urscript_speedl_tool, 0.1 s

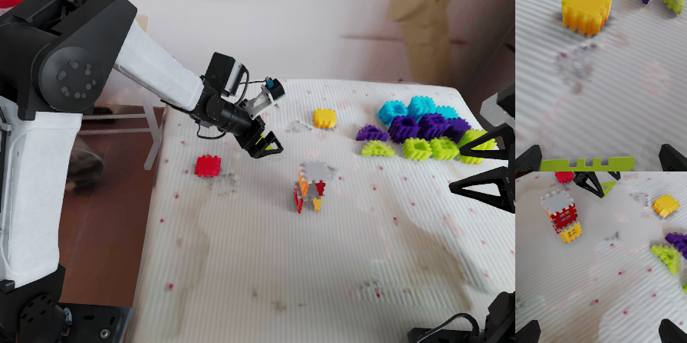R 333 333 315, -64 64 41, 54 1 84, 94. L 43 472 532, 69 65 30, 41 -1 -91, 94. Camera 501, 3 75 67, 100 -3 0

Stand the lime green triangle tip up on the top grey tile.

speedl(in_tool([0.000, 0.000, 0.000, 0.00, 0.00, 0.00]), a=5) # right
rq_move(0) # right
speedl(in_tool([0.000, 0.000, 0.000, 0.00, 0.00, 0.00]), a=5) # left
rq_move(0) # left
